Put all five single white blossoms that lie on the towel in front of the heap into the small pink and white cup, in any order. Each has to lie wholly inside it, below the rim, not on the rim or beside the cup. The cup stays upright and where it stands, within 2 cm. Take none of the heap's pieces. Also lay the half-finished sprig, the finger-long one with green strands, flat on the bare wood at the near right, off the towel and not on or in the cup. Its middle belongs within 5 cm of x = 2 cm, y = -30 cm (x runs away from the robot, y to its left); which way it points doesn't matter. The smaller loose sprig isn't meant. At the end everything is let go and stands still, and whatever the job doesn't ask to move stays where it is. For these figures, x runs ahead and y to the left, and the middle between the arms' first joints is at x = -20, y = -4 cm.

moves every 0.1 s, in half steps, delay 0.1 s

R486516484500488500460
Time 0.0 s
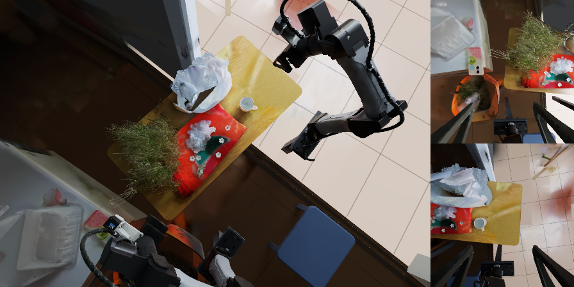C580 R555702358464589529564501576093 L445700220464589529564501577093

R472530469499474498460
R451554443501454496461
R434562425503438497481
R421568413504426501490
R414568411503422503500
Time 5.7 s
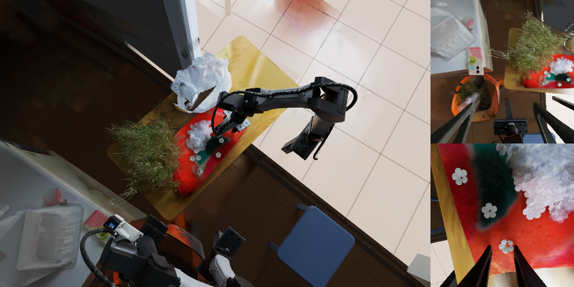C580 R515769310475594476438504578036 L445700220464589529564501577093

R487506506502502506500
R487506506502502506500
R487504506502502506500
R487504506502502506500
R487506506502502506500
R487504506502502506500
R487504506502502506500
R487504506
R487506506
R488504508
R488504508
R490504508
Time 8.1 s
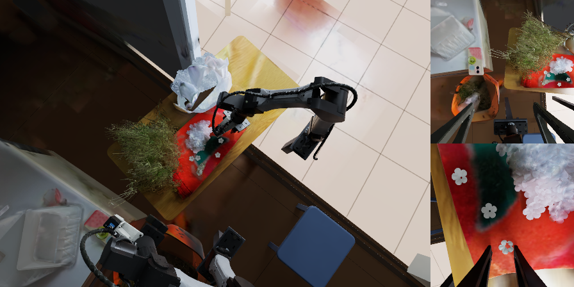C580 R514769309473593476438503578035 L445700220464589529564501577093

R494510506503502501495
R496510508503502501495
R496510508503502501495
R498510507502502499495
R500510506502502499495
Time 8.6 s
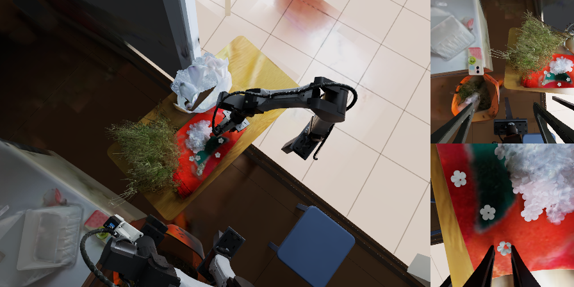C580 R514769310472593476438502578027 L445700220464589529564501577093

R500510506502502499495
R502510506501502497495
R502512506503502497495
R504512505503502497495
R504510505503502497495
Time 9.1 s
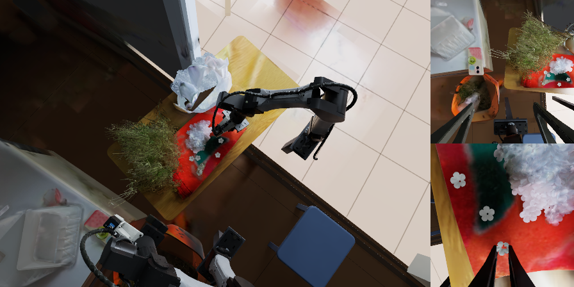C580 R513769310471593476438501578020 L445700220464589529564501577093

R503486508503506497495
R501462508503510497495
R502418512503516497508
R499376515504524499500
R530366545505528502500
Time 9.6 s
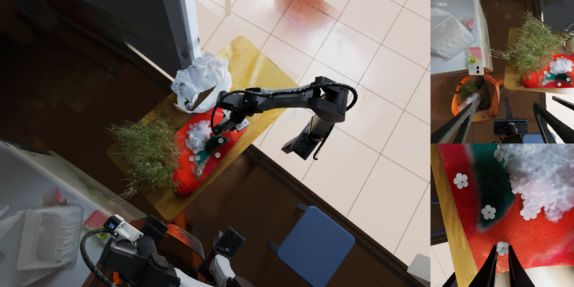C580 R514765310473593476440504580019 L445700220464589529564501577093

R567378572505532502500
R607424594503534497500
R622462602502532493500
R602500581501520491500
R576520561500510494500
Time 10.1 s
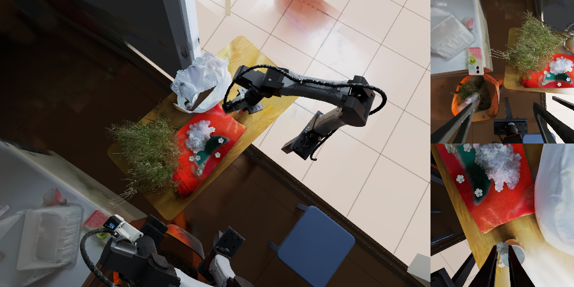C580 R526749326466593484459501591019 L445700220464589529564501577093

R536526536
R512526521
R490518514504494505500
R483518512503496508500
R484514510502498506500
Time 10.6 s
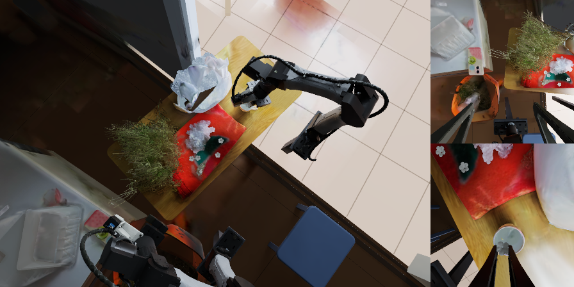C580 R533755332469594484462503592019 L445700220464589529564501577093

R488508508502498506500
R490500508
R494496506
R496496506
R498496505
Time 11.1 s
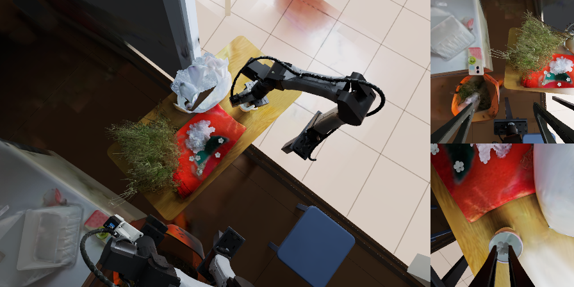C580 R531757333468593484461502592019 L445700220464589529564501577093

R498496505
R499496504
R499496504
R499494504
R499496504
R499496504
R499496503
R499496503
R499496503
R499510504
R499526504
R500532506
R496530508
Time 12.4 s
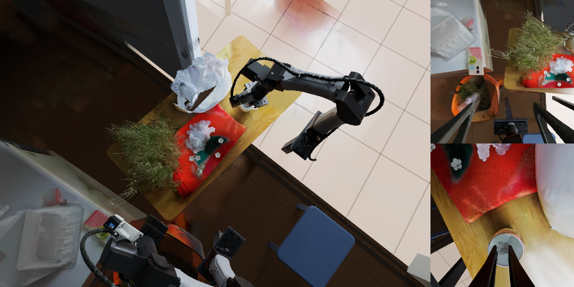C580 R532760333468593484460503592019 L445700220464589529564501577093

R491516510
R491510510504502505500
R494504506
R496500506
R499498504
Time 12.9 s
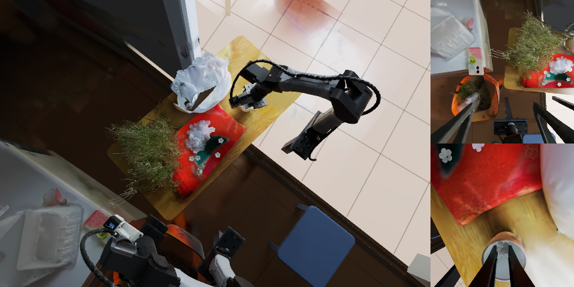C580 R531764333467593484461502592019 L445700220464589529564501577093

R499498504
R499498504
R499498503
R499498503
hold
R501498504
R501498504
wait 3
R501496502500502500514
R501496502500502500506
R501494502
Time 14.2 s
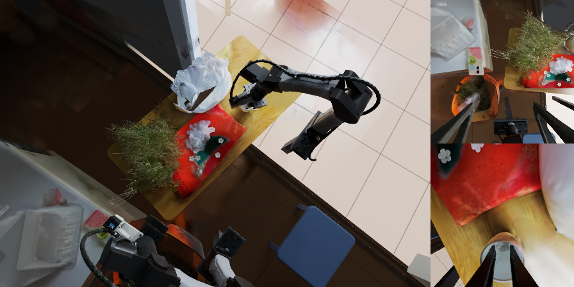C580 R531764333467593484461502592026 L445700220464589529564501577093

R501496504
R499476504502496499500
R498458505502492499500
R485424494502484499500
R473400482503476501500
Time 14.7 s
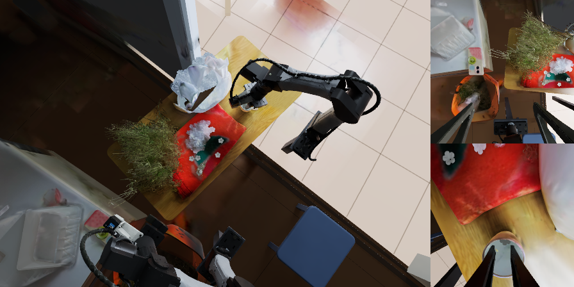C580 R531761333468593483460502592026 L445700220464589529564501577093

R456414435500468500500
R447444389499462498500
R445478358497460492500
R440494358497464492500
R436506376498472494500
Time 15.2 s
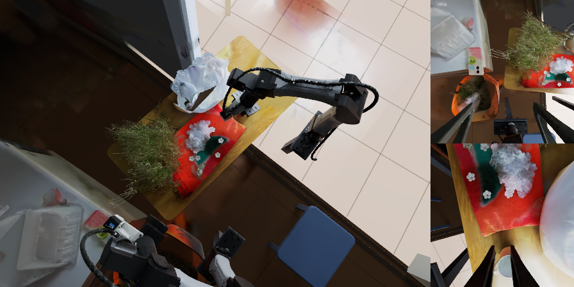C580 R519749317470593477439500579026 L445700220464589529564501577093

R432512388501476497500
R441528421503486501500
R449540450503494503500
R463542479504502505500
R471542495506504504500
